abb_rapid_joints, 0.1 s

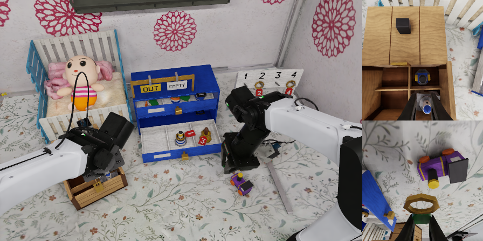R joints 15 87 60 -58 -15 103, 255 -195 87, 3 27 -96, -100 -4 -5, 21. L joints -38 96 63 -38 -28 -54, 329 145 92, 53 19 -83, 35 -94 1, 21. Camera -119 2 745, 65 -12 -76, -18 -98 0
T_ROB_R: MoveAbsJ [14.6,87.4,60.4,-57.7,-14.7,102.6], vmax, fine, tool0;
T_ROB_R: g_MoveTo 21.1;
T_ROB_L: MoveAbsJ [-37.7,95.7,62.8,-38.5,-27.7,-54.4], vmax, fine, tool0;
T_ROB_L: g_MoveTo 21.0;

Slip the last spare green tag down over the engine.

T_ROB_R: MoveAbsJ [14.6,87.7,58.4,-57.7,-15.4,103.2], vmax, fine, tool0;
T_ROB_R: g_MoveTo 10.0;
